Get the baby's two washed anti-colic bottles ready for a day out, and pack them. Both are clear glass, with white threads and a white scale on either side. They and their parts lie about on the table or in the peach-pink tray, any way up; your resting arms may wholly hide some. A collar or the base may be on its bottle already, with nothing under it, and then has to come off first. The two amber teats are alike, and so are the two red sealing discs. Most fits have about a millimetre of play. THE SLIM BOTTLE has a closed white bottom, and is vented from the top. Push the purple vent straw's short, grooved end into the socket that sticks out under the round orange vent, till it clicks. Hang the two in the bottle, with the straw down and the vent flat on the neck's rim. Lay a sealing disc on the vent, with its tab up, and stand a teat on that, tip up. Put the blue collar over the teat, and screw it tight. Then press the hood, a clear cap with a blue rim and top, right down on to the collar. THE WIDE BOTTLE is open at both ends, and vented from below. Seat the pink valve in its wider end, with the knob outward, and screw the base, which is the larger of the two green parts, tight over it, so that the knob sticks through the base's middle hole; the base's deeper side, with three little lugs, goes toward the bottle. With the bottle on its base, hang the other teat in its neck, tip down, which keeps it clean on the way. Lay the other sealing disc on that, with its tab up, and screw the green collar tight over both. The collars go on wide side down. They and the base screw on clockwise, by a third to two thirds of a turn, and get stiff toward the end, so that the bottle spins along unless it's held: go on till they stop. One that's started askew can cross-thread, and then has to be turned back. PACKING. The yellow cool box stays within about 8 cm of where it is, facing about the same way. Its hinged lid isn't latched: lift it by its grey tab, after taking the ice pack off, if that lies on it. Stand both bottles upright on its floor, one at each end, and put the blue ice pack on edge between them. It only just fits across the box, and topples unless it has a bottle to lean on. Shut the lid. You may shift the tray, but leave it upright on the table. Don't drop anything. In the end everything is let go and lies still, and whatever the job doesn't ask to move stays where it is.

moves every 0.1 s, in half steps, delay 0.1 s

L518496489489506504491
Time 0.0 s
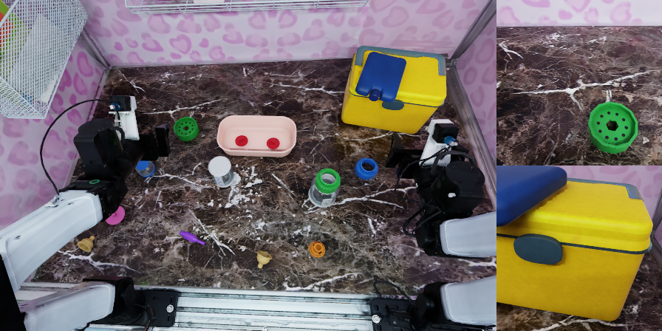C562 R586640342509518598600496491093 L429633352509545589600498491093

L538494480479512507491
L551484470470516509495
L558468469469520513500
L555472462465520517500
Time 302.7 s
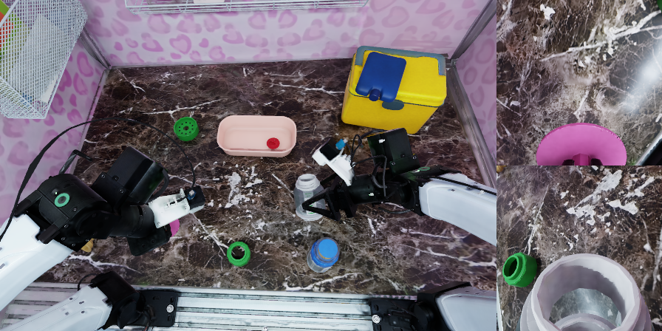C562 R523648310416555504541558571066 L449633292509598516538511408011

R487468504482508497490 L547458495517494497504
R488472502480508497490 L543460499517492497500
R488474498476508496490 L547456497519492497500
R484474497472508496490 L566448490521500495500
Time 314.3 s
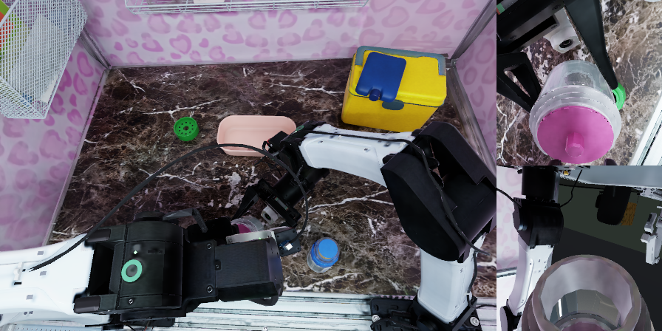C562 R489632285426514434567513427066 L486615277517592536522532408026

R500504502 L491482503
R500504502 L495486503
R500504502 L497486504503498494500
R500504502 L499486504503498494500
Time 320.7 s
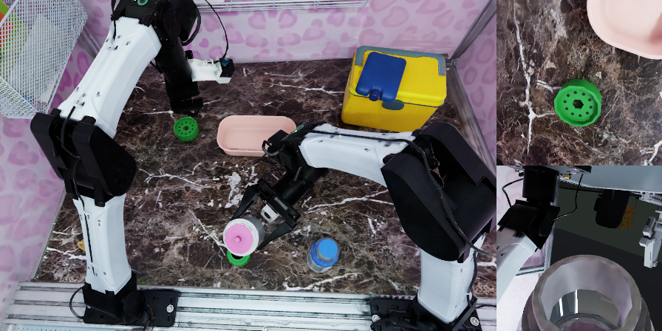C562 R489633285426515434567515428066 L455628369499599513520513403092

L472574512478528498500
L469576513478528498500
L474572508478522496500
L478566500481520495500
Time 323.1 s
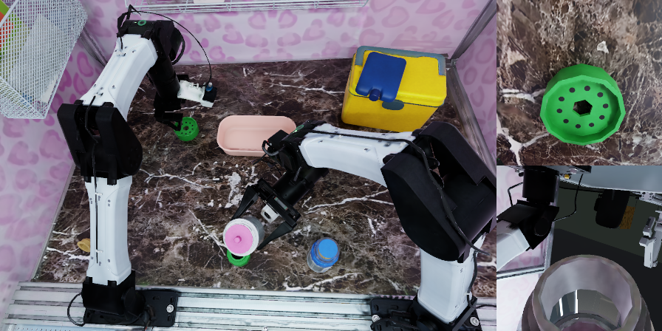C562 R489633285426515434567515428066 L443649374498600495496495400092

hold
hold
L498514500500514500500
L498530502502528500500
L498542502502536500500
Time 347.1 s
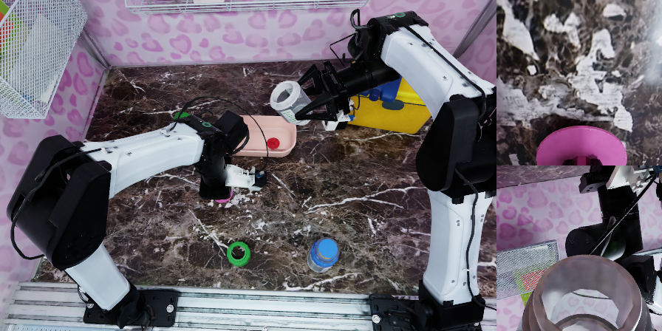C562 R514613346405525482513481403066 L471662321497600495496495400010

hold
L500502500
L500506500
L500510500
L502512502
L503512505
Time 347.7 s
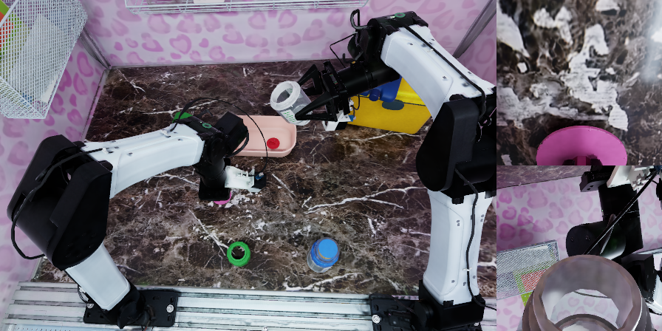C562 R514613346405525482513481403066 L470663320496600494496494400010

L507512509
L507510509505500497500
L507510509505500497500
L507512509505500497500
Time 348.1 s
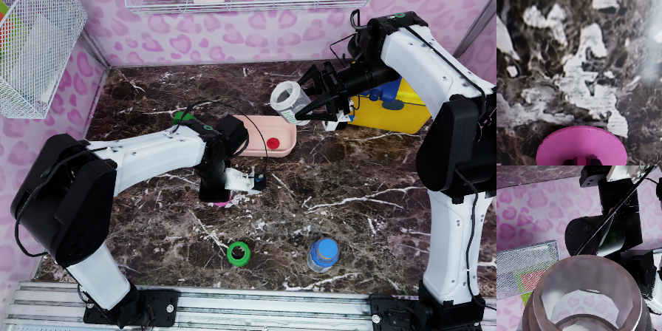C562 R514613346405525482513481403066 L470665320495600493496493400010

L509512509505500497500
L500500500500500500500
L500500500
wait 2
L502500502502500498516
L502500502502500498516
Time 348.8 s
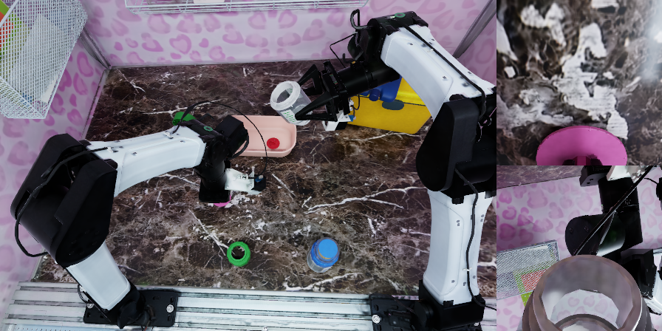C562 R514613346405525482513481403066 L470665320495600493496493400013

L502500502502500498510
L503500505
L505498507
L503498505
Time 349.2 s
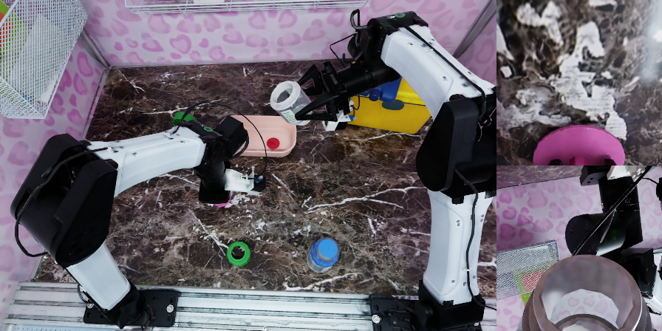C562 R514613346405525482513481403066 L470665320495600493496493400025

L504498503
hold
hold
hold
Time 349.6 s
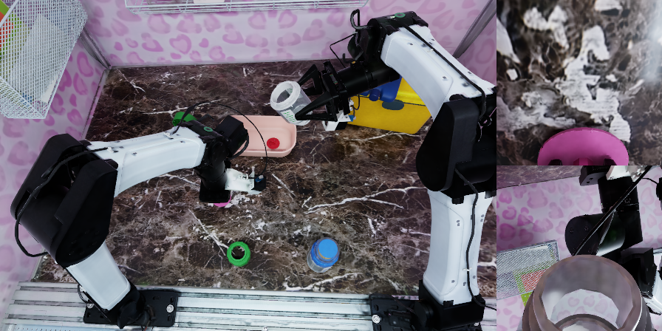C562 R514613346405525482513481403066 L470665320496600494496494400025

hold
R496492499514498502490 L498472500
R492484497526494504490 L498446498
R489476494538490506490 L491420492502496498500
R489472494545488507490 L487396490507494495500
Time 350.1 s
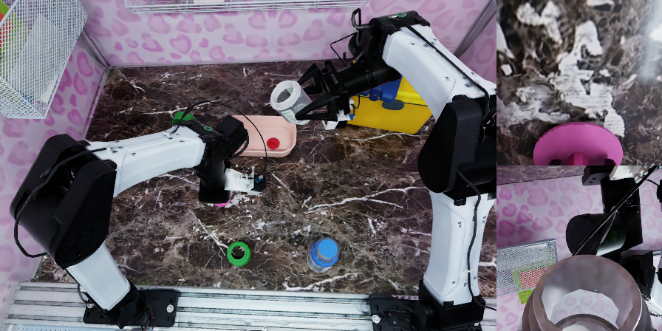C562 R514612346405525483514486402066 L470664320495600493497493400025

R486480496538488506490 L485412490507494495500
R486482496538488506490 L477418480507492495500
R486480498539488506490 L470424473507490495500
R486480496539488506490 L468426471507490493500
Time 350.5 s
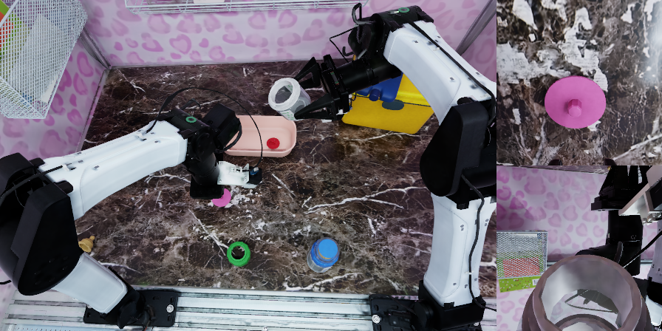C562 R513609345405525482519503402066 L469651318499600498499498400025

R486474496543488507490 L459422465507488493500
R486470496545488507490 L454426460507486493500
R486470496543488507490 L454434460505486493500
R485468495549486508490 L454434458505486493500
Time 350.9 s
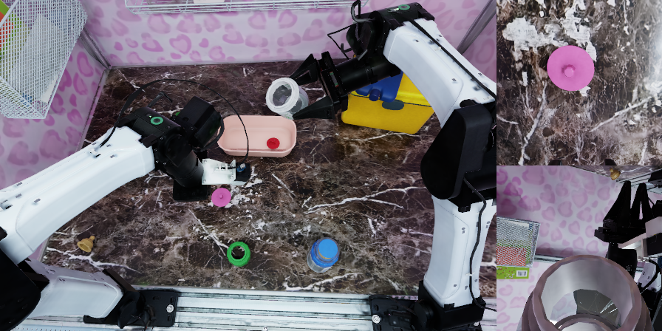C562 R512607344405524481524519405066 L464638314504600505504505400025

R483468495555484509490 L456436460505484493500
R483466493559482510490 L463450466503486494500
R483464491561482510490 L470460473503490496500
R485462490561482510490 L481478483498494498500
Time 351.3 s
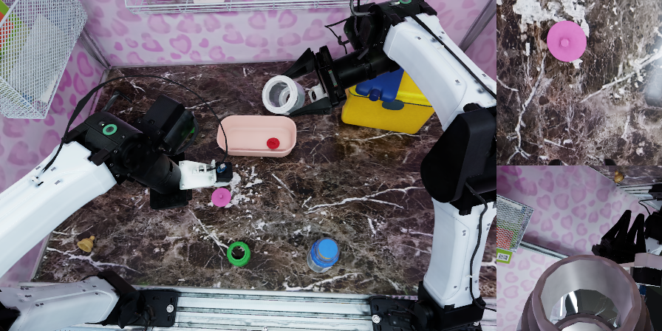C562 R510603343405524480528541413066 L458629308507599510510509401025

R486464488561484510490 L489488490
R484464487562482508490 L494490497
R484466487563482508490 L498490500
R484468489563482508490 L498490500
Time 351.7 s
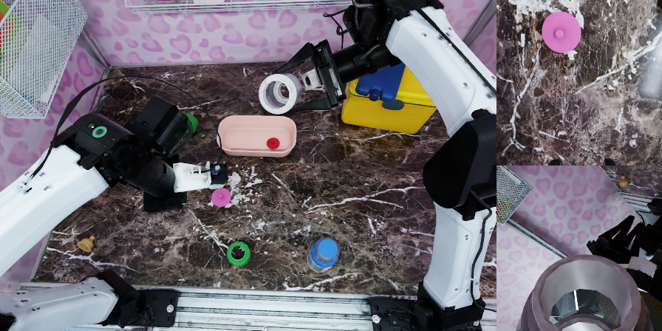C562 R508598340405524479531563429066 L456628307507599509511508401025

R485472490562484508490 L498490500
R485468490563484510490 L500490500
R485464490565484511490 L502490500
R485466490565482511490 L504490501
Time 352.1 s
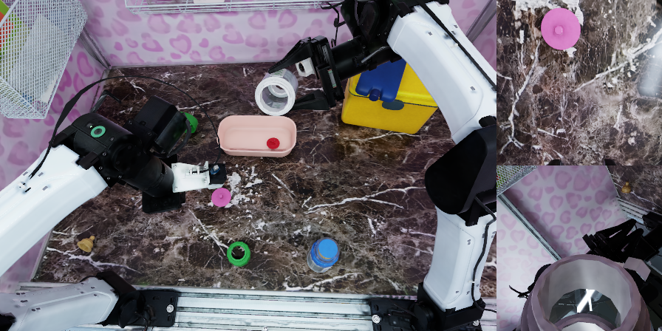C562 R506593338406524478532580449066 L456628307506599509512508401025

R485468492565482511490 L504492503
R488478498552488506490 L502496500
R488490498550488506490
R486496500552486506490
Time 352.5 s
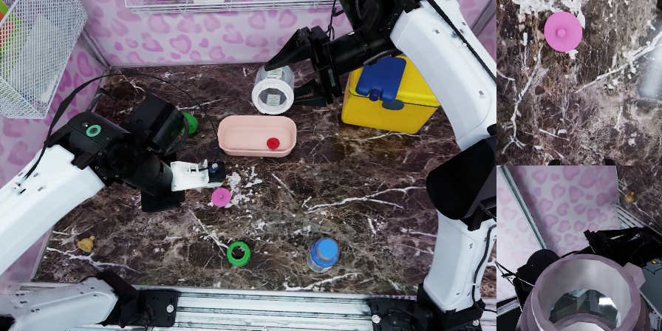C562 R505589336406524477530591472066 L456627307508599510513509401025

R485506504550488506490
R485516508544490505490
R488522512538492504490
R488520514538492504490
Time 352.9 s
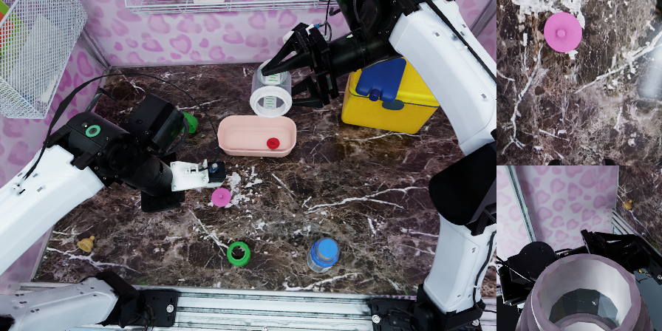C562 R503589335406525476528595489066 L456627307508599510513509401025

R487520516536492506490
R488518512530494503490
R490512511524496502490
R492504509520498501490
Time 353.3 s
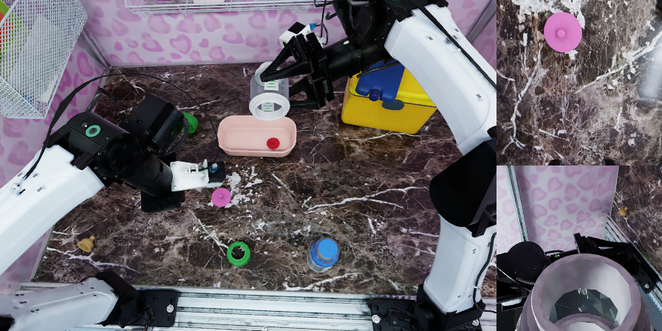C562 R502592336406525476526596499066 L456627307508599510513509401025

R492500509518498501490
R495500507516498501490
R492502509514498500490
R495502507510498500490
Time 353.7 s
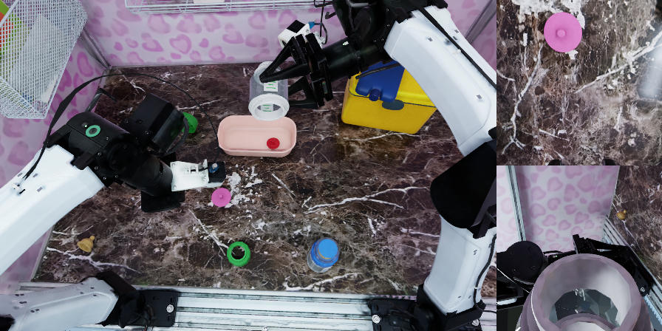C562 R502592336406526476526597503066 L456627307508599510513509401025

R497502508508500499490
R497500506
R499500506
hold
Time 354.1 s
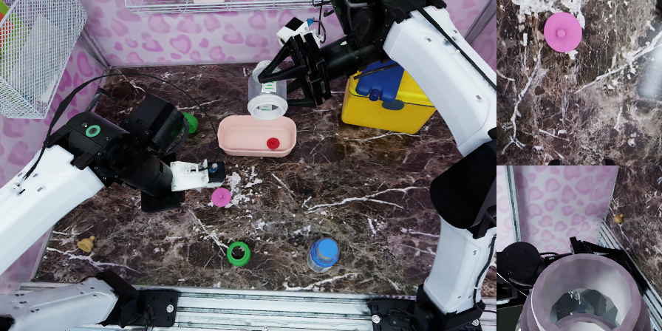C562 R502593337406527477526596508066 L456627307508599510513509401025

hold
hold
R493526505512496504490
R487550508527490506490
R483574507539486508490
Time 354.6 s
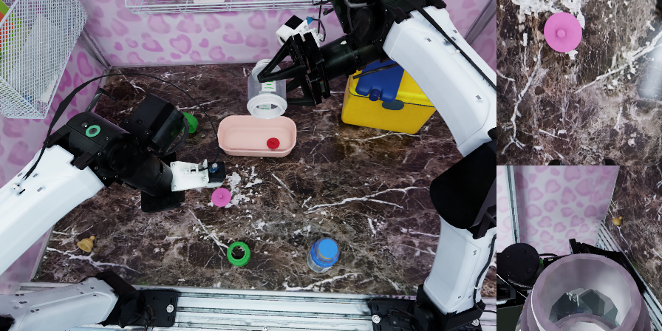C562 R501594338406527477525596511066 L456627307508599510513509401025

R481580505549484512490
R483578503557484513490
R486572500560484516490
R486564496564484516490
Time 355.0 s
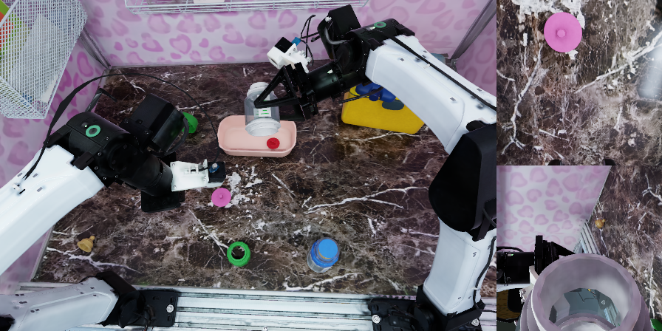C562 R498609338407528475520594529066 L456627307508599510513509401025

R487562492566484519490
R490562486566484519490
R493564483566484519490
R494562477566484517490
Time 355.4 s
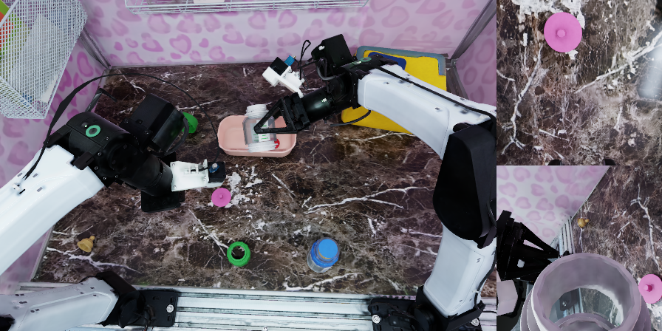C562 R497621335407528474511584553066 L456627307508599510513509401025

R496560473566484517490
R497558467566484519490
R500558465566484519490
R502558460564484518490
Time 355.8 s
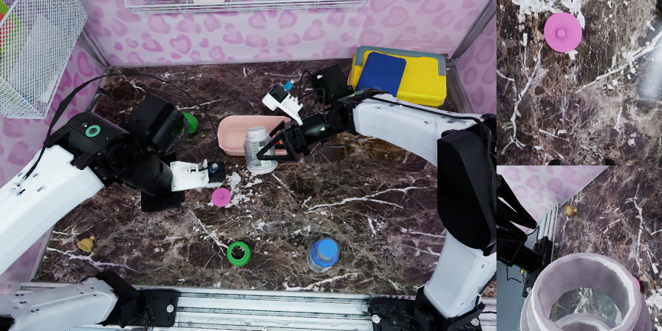C562 R496633330408529474500567574066 L456627307508599510513509401025

R505554458564486518490
R508552453564486518490
R510548449566486519490
R511544447566486519490
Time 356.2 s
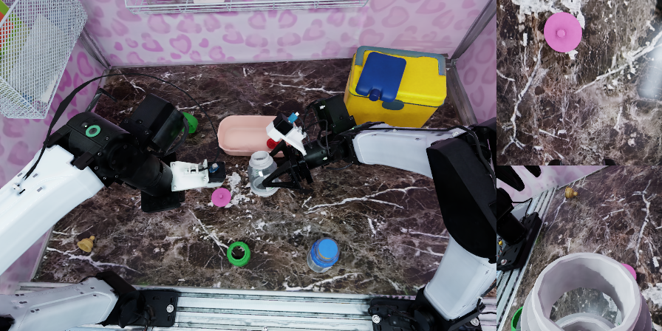C562 R498643321408529475490546588066 L456627307508599510513509401025

R510538449562486518490
R508524465548490514490
R506522473541492513490
R508522477533494509490
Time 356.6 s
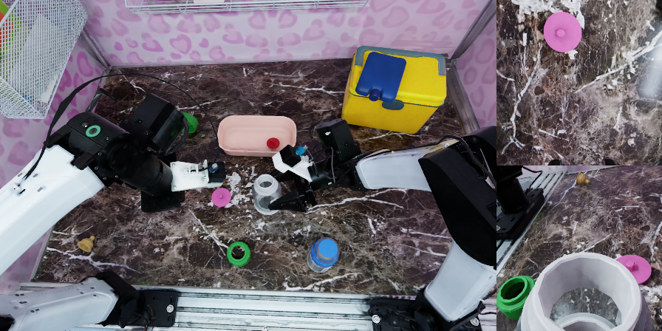C562 R499649314407528475481522596066 L456627307508599510513508401025

R508526473527494508490
R507522479519496505490
R507524483514498504490
R506526487510498502490
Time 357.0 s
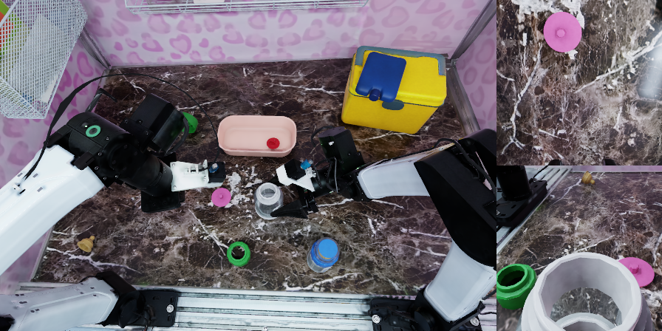C562 R500651311407527476478508597066 L456627307508599509513508401025

R507532485
R507536485
R507540483498500498490
R507542483
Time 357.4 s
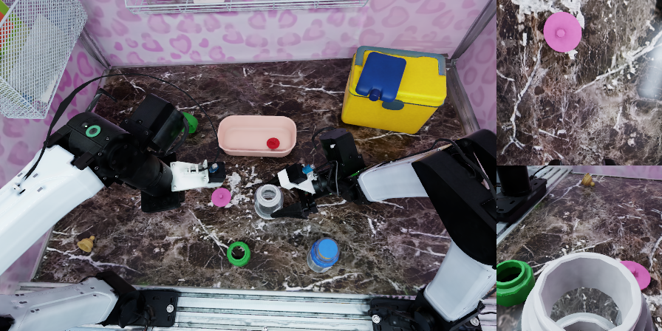C562 R500652311406527477477501597066 L456627307508599509513508401025

R506540487494500497490
R506534489494500497490
R506530489492502497490
R506526487494502497490
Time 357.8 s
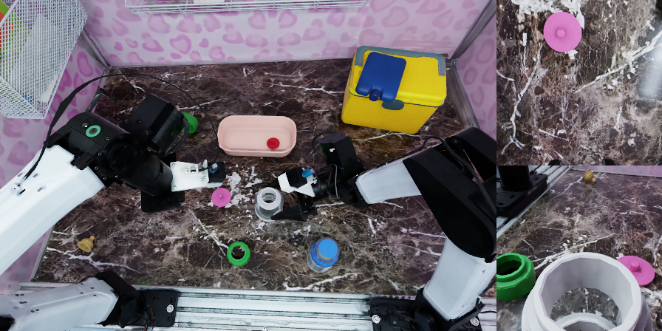C562 R500654310406527477476501597066 L456627307508599509513508401025

R508526487493502495490
R508526487491502494490
R508526487489500494490
R506524487491500494490
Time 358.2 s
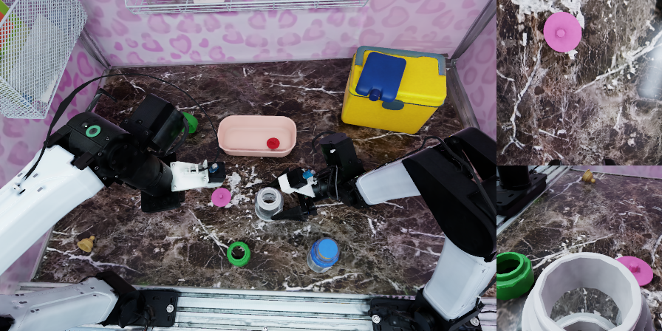C562 R500655310406527477476499597066 L456627307508599509513508401025

R506516491492500497490
R503508494
R500502498
R500502498
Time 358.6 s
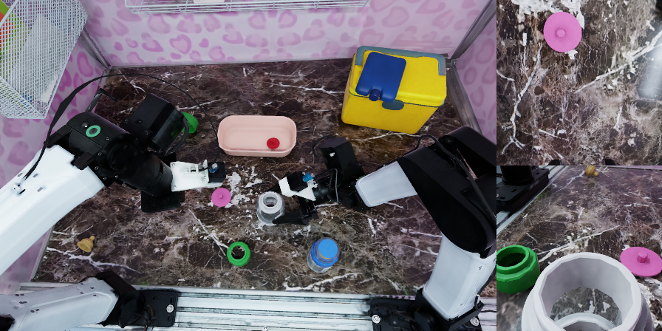C562 R501657309407528477477503597066 L456627307508599509513508401025

R500504498
R500506500
R500508500
R500508500
R500508502
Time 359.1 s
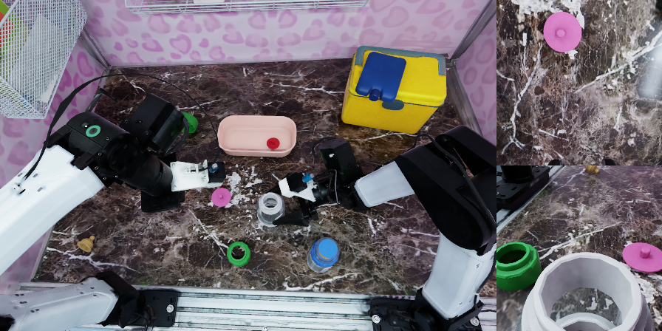C562 R501659308407528476477505597066 L456627307508599509513508401025

R500508502
R500506502
R500506502
R500508502
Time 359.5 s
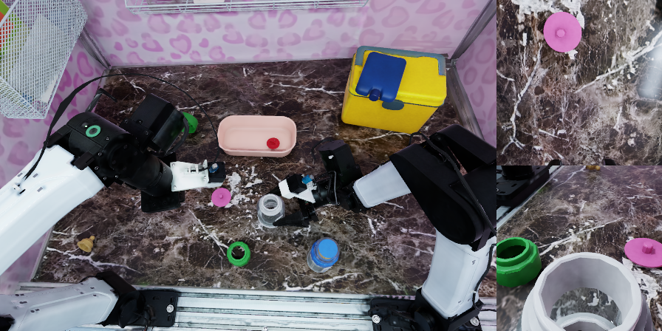C562 R501660308407528476477505597066 L456627307508599509513508401025

R500510502
R500514500
R502516500
R500500500500500500490
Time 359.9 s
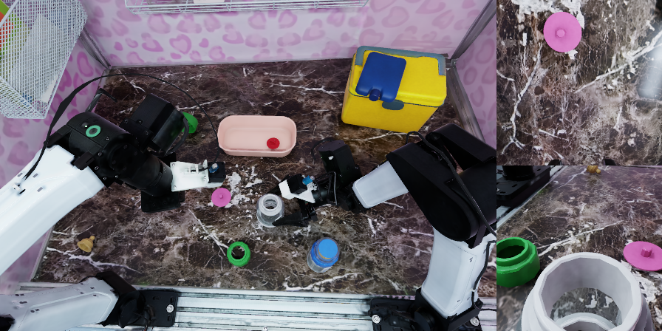C562 R500660309407526476475502597066 L456627307508599509513508401025

R500500500500500500490
hold
hold
R500500500500500500516
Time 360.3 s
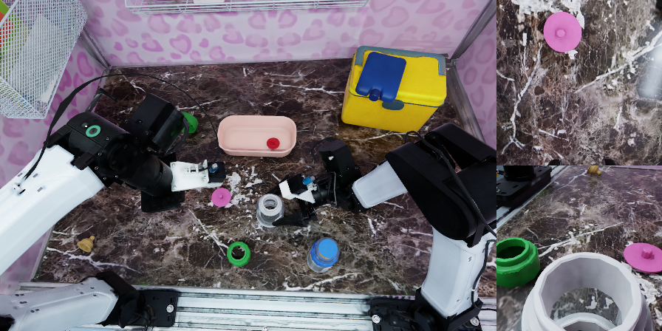C562 R500660309407526476475502597066 L456627307508599509513508401025

R500500500500500500516
R500502500500500500515
hold
hold
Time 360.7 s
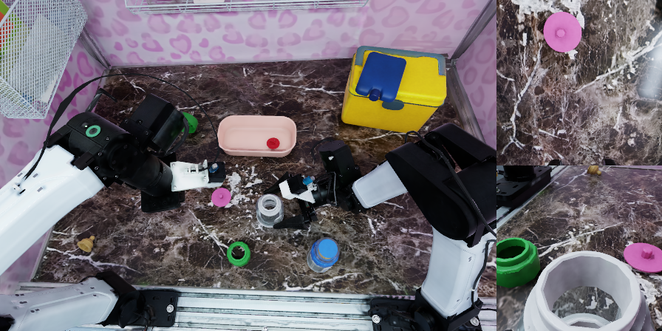C562 R500661309407526476475502597081 L456627307508599509513508401025

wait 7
R523488506 L495508519505490493540
R549480512500502498500 L490516537510480485540
R561454512501506496500 L487520553516472478540
R561422512505510497500 L494518562521470471528
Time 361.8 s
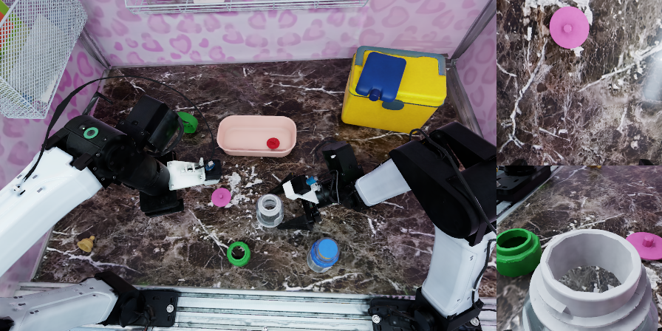C562 R504661309407528477477504597081 L454629309509599512519510402069

R538428500506504499500 L506508552518478475518
R526426492503508496500 L508506552518480475500
R520428489499512492500 L509504554518480475500
R521418493500518490500 L503510555516478474500
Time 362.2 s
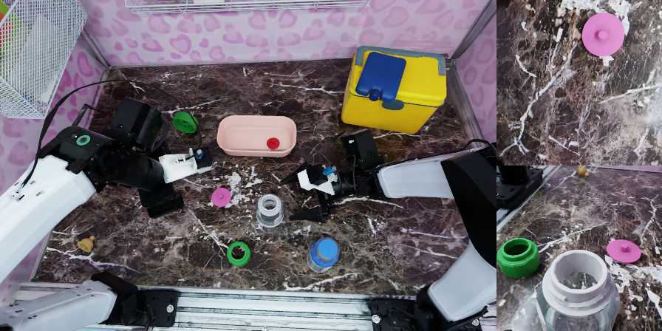C562 R510650311406530482481499598081 L451633315516597520532514406091

R521412497500522488500 L503508557519476473500
R521418497496526485500 L505506559519476473500
R519422495493528483500 L504504561521476471500
R517448497490522484500 L508496550518482477500
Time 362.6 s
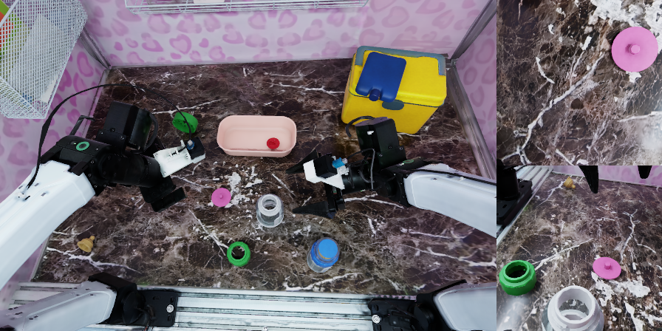C562 R512635310406533492490494599081 L449636321522593528545516412091

R514444500492524485500 L506498550518482477500
R514436504492526485500 L506498552518482477500
R514414500498528486500 L499504557520478475500
R510426502502522490500 L503498547518482479500
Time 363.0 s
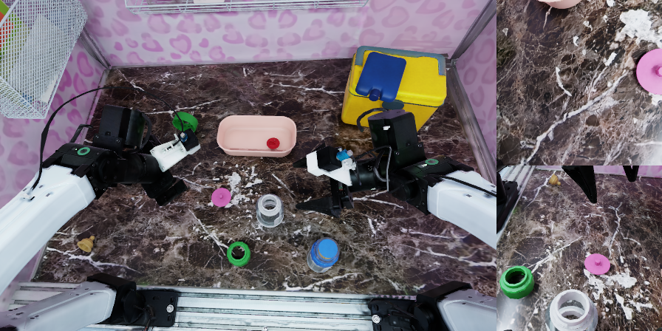C562 R514627310408540502500496600081 L447639326526589536554517418091

R514430500500526486500 L501500557520478475500
R518434499497532481500 L499502571523474471500
R516444499499528484500 L498502561518478475500
R521458497505532485500 L497506566521474473500
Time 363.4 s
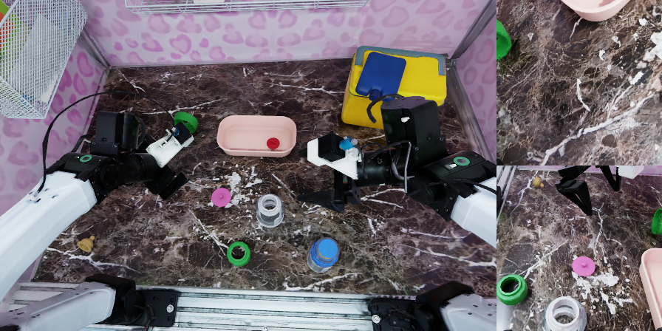C562 R515615310411545512510493599081 L445641331529584545565517426091

R527486498503540480500 L498506575523472469500
R529520497504546476500 L493512584526466466500
R535546500506552475500 L489510591528464464500
R540570504506556475500 L489502595532462463500
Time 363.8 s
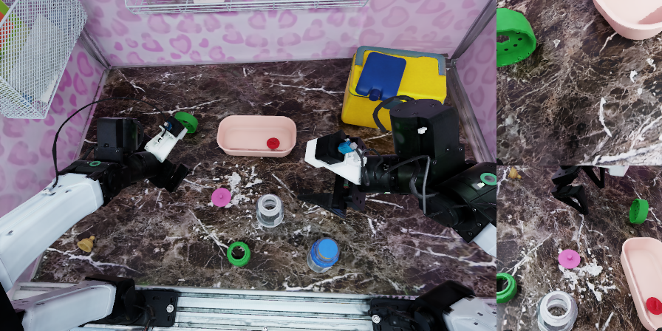C562 R517613307418552526523488597081 L443647338530578555577513438091

R538566516512556476500 L489496593534464463500
R532532525515546484500 L493486578531472471500
R527512531518540491500 L493482570531474473500
R523500530519536495500 L493480566528476476500
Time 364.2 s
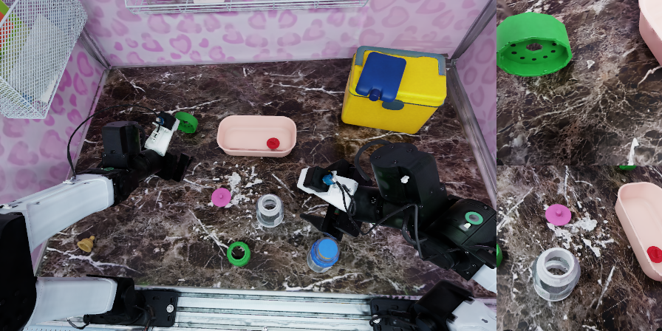C562 R521627304433563539538483591081 L441651347530569566588507453091

R519504521517532497500 L488488561526476478500
R517496519514526498500 L488488551521480483500
R515488521514522500500 L487486544518482487500
R513482520514518502500 L487486541518484489500
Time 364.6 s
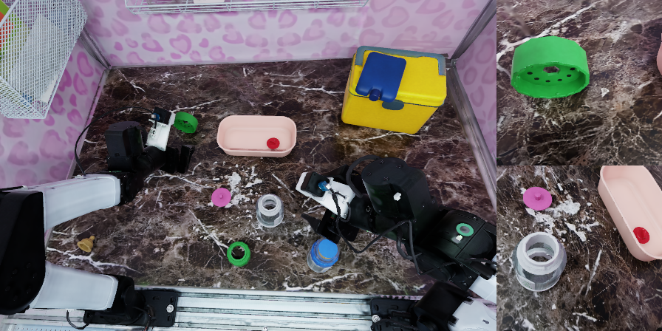C562 R523631305442566548546478586081 L441652353530561573592502461091

R510484516514516504500 L486490538516484490500
R508484513512514504500 L486494536514484490500
R506482511511512506500 L487494528513486492500
R504478513511510506500 L487494528513488492500
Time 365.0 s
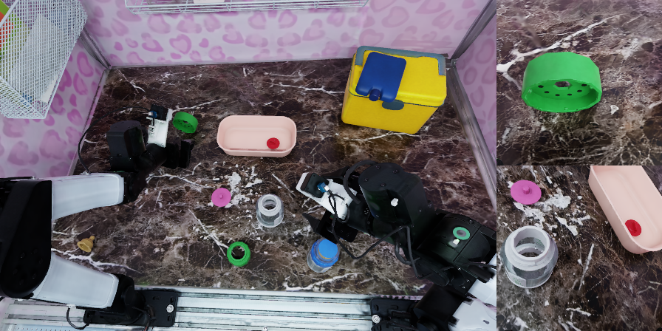C562 R524632305445566552549475584081 L440652356529557577594499466091

R504478511511508506500 L487494528513488492500
R502476511509506508500 L488494524511490494500
R502476511509506508500 L489494520509490495500
R501480508507506507500 L489492516509492497500
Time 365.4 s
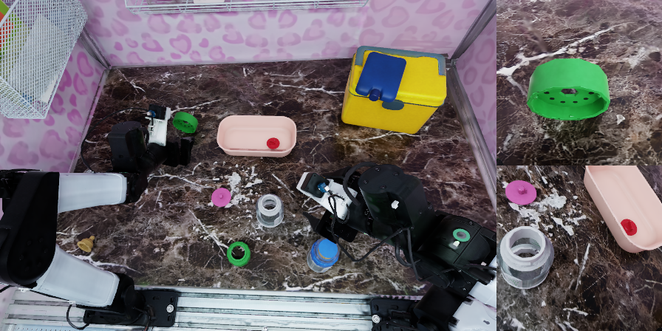C562 R524631306446565554551474582081 L440653358528554580595497469092

R501486508506504503500 L492494515506494499500
R501494504 L492496513506494499500
L492496513506494499500
L492496511504496499500
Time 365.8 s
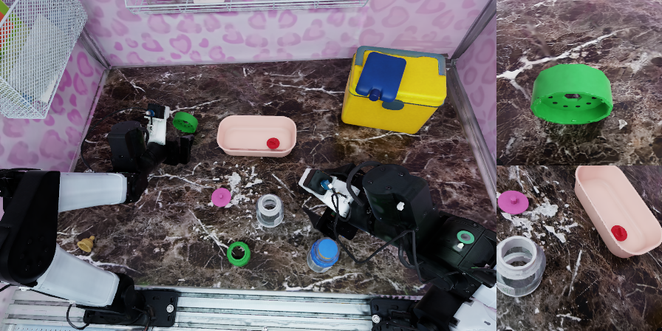C562 R525629307446562557553473580081 L439652358527552581595497470092

L495494507
L497494506
L499496504
hold
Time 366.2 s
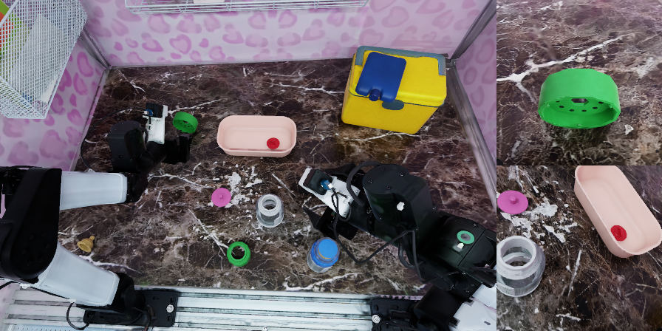C562 R525629307446562557553473580081 L438652359526551582596497471092

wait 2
L505510521
L510520538
L512526551
L512520549504500501500
